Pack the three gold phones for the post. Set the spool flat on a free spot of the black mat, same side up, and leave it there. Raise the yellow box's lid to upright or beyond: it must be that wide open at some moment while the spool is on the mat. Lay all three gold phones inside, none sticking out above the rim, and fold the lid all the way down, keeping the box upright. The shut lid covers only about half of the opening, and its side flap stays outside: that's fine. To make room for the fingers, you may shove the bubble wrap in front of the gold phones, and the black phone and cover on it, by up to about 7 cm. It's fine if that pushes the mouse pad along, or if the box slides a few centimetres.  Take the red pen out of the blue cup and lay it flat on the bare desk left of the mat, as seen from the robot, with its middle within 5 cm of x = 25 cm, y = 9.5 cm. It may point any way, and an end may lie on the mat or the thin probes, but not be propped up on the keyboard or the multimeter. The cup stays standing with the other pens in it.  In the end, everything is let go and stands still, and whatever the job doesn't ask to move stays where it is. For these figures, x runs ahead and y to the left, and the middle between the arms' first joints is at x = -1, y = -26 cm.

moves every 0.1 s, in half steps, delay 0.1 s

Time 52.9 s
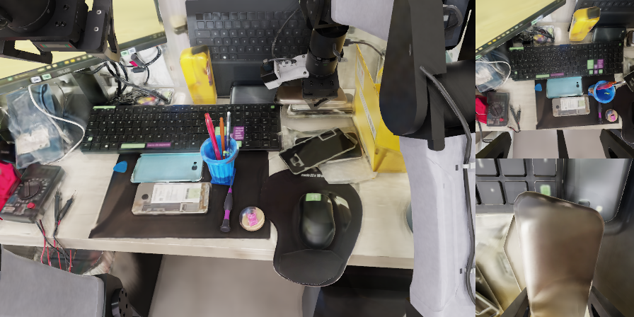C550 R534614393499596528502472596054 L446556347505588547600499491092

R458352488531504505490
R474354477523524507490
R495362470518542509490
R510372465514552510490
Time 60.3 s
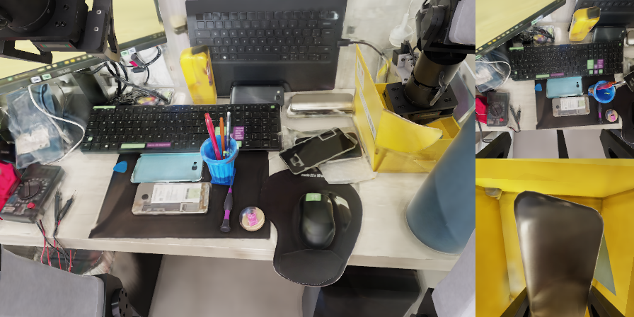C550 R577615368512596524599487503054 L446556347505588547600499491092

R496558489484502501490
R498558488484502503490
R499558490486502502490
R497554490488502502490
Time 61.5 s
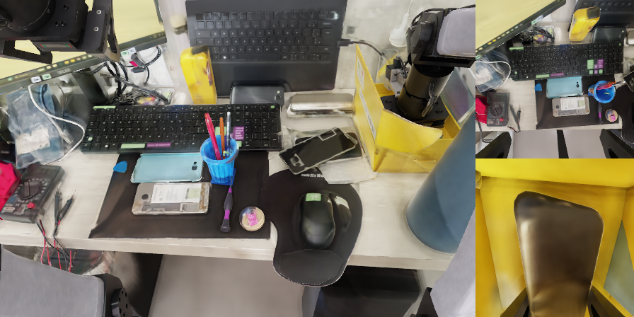C550 R577624367511598517599488504054 L446556347505588547600499491092

hold
hold
hold
hold
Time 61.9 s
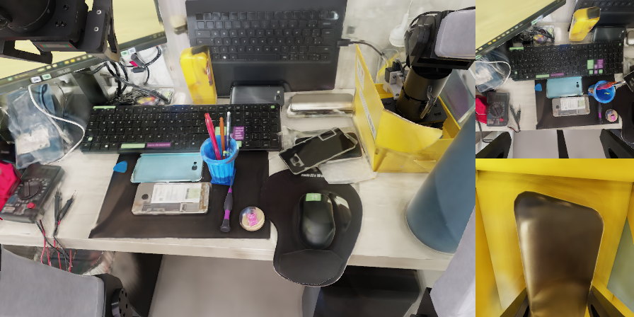C550 R576624367511598517599488503054 L446556347505588547600499491092

hold
R501500497500500500516
R501500497500500500516
R499500498500500500512
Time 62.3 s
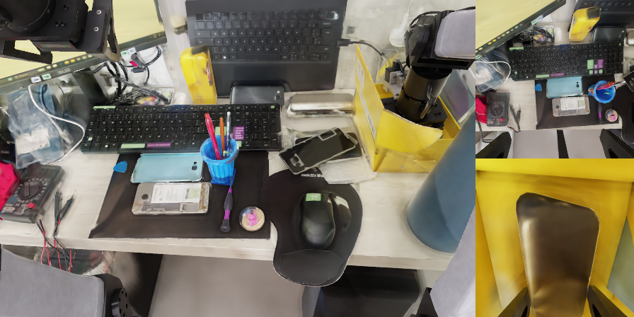C550 R577624367512598517599488503062 L446556347505588547600499491092

hold
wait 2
R502452506511500496500
R505404515525500492500
R505358517536500488500
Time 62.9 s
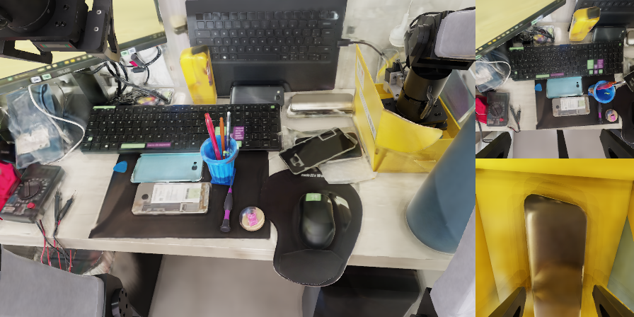C550 R577623367512598517599487503068 L446556347505588547600499491092

R505324515546500487500
R497322509536486488492
R490336503520474491492
R482346504508462491484
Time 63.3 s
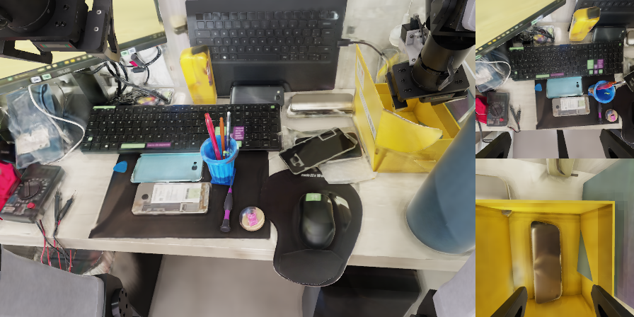C550 R577601370517592537598481501063 L446556347505588547600499491092

R477346499503454491487
R457366491499450492484
R441388485496446493488
R419426484489444493484
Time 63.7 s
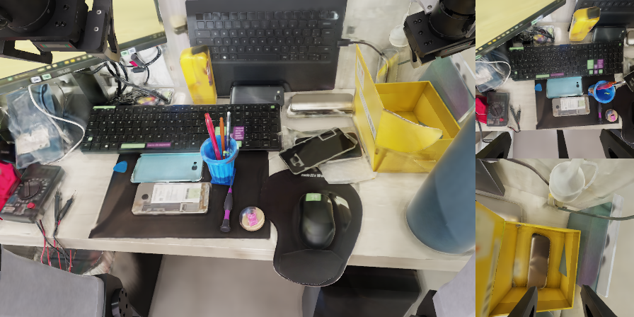C550 R576579373517588545595474517042 L446556347505588547600499491092

R410452487484444490489
R403480493482446489485
R403500498479448488489
R432506497482462491494
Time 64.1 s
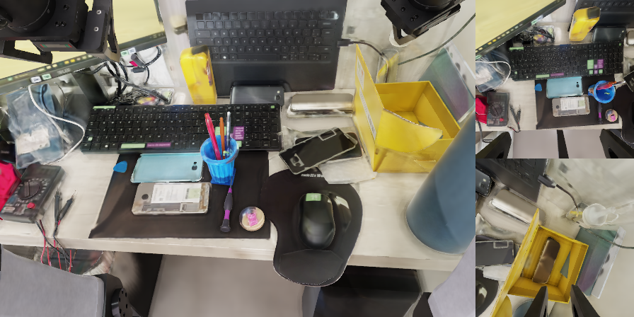C550 R562570374510589545585469542022 L446556347505588547600499491092

R434504498484464488490
R434498502487462485492
R448496502490470488495
R446510502489464487492
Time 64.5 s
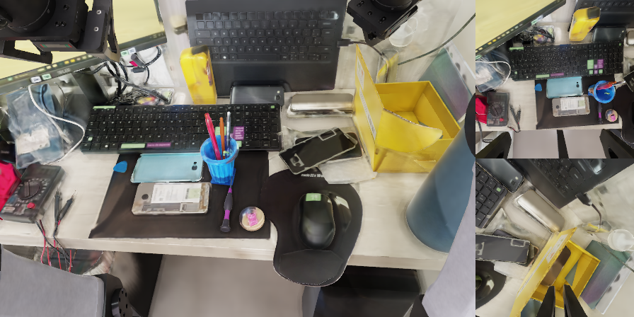C550 R549571375506591541574469559010 L446556347505588547600499491092

R454522502487462485495
R460538506486456483496
R461552510487452485500
R476568512488450487500
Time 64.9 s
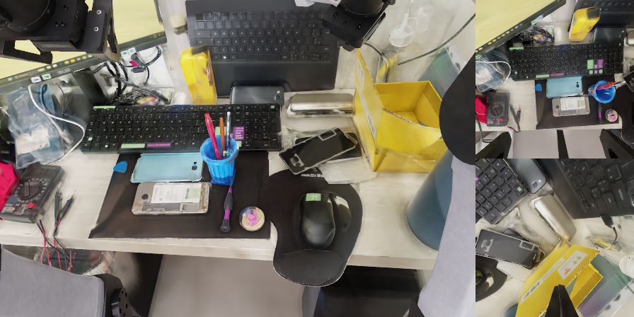C550 R541576376505593536561468573000 L446556347505588547600499491092

R488586516488448489500
R493570519491460492500
R491570526494458496500
R490570528495456497500
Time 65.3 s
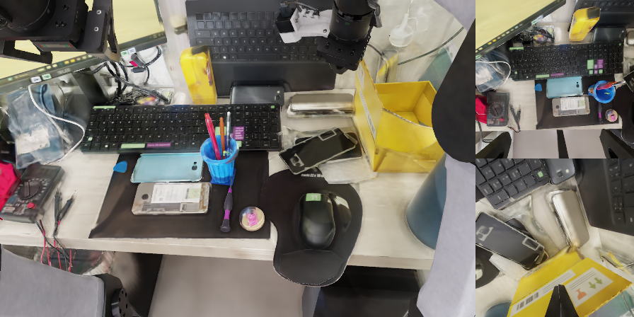C550 R540587375506595530542471586000 L446556347505588547600499491092

R491562524496462501500
R493574523494460500500
R495576525494458500500
R494566521494464502500
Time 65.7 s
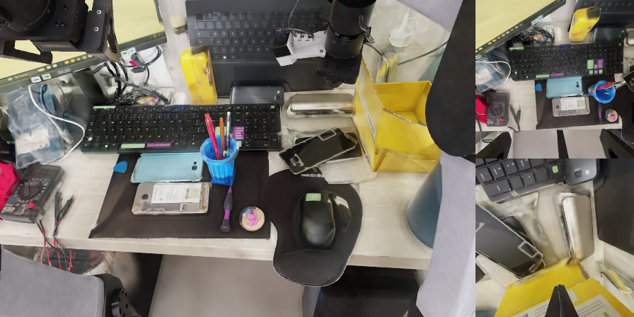C550 R540597377504596527525473593000 L446556347505588547600499491092

R494566521492468502500
R494558521493472504500
R493554519493476504500
R494548513493480504500
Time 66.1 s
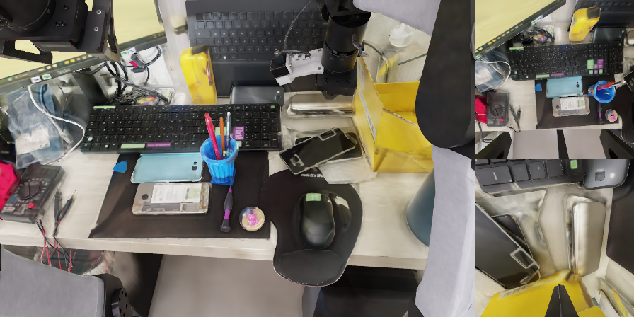C550 R540606380503597524512476596000 L446556347505588547600499491092

R495542510492486507500
R497536509492490507500
R497534509492492507500
R497528511494494508500
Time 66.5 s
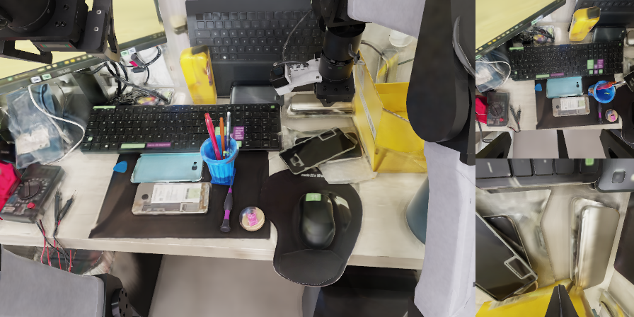C550 R540612381503598521507479598000 L446556347505588547600499491092

R494520514496494508500
R495516516497496509500
R495514518497496509500
R495506516499496509500
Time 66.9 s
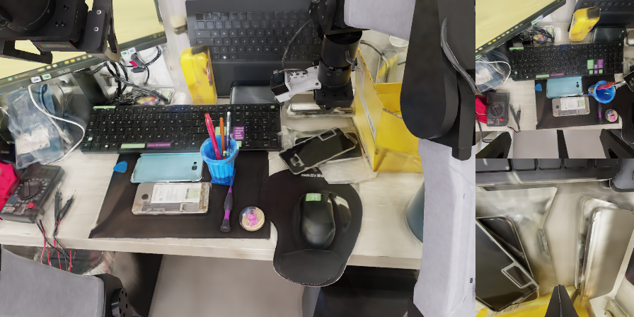C550 R540616381504598518506482598000 L446556347505588547600499491092

R494500514501496508500
R494496513501496508500
R494496513501496508500
R494496513501496508500
R494496513501496508500
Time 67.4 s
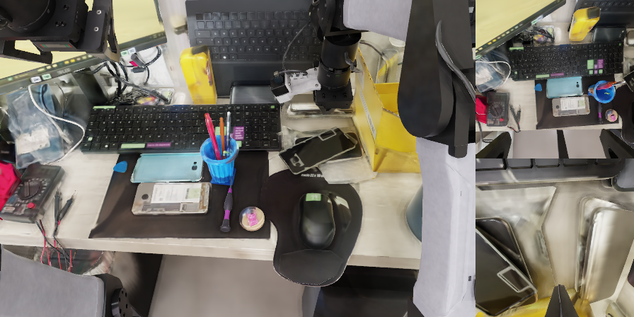C550 R540617381503598517506483598000 L446556347505588547600499491092

R494498508500498506500
hold
hold
hold
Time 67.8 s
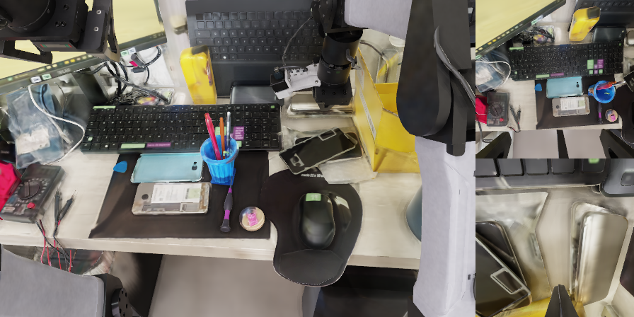C550 R540616383500598518505482598000 L446556347505588547600499491092

hold
hold
hold
R502518499496500499500
R502534499494500500500
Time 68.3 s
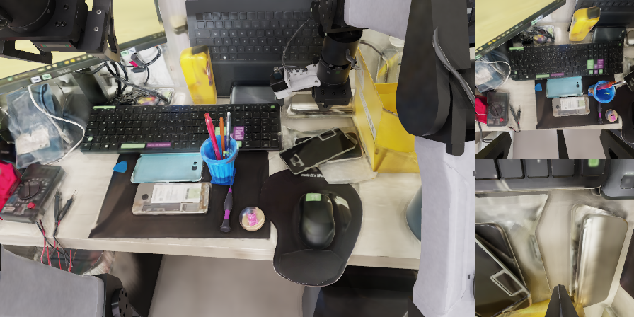C550 R539616383500598518505482598000 L446556347505588547600499491092

R502538499494500500500
R501538497494500500500
R499530498496500499500
R497528499
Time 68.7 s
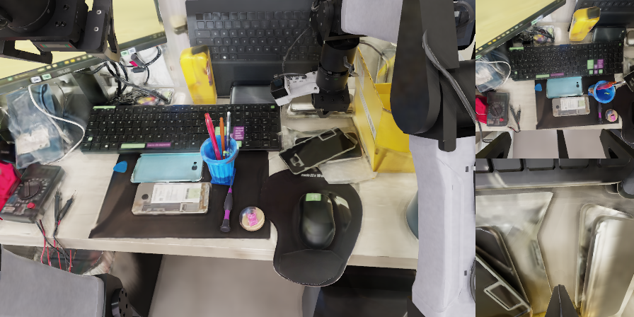C550 R540621383500599514505486599000 L446556347505588547600499491092

R498528501496500499500
R498526501
R498526501
R498520501498500501500
